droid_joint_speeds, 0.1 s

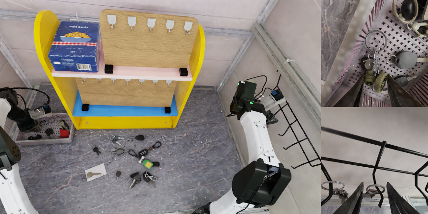R joints -16 101 95 -45 73 37, 336 -570 318, -8 -97 -25, -97 3 22, 49. L joints 23 146 127 -71 9 80, 466 468 21, 9 -16 -98, -84 -54 1, 46. Camera 1 2 861, 57 -16 -81, -9 -99 14

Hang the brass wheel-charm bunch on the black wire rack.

[0.15, 0.09, 0.22, -0.65, 0.11, 0.51, 0.47, 0.02, -0.36, -0.25, 0.00, 0.04, 0.02, 0.62]
